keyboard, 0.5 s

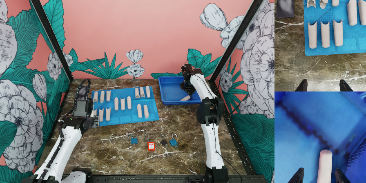R 366 818 671, 27 93 23, 62 1 -78, 46. L -235 737 399, -4 85 53, 100 1 6, 47. Camera 891, 1 77 64, 100 -1 0

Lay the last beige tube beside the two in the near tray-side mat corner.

R> a1 f12 k2
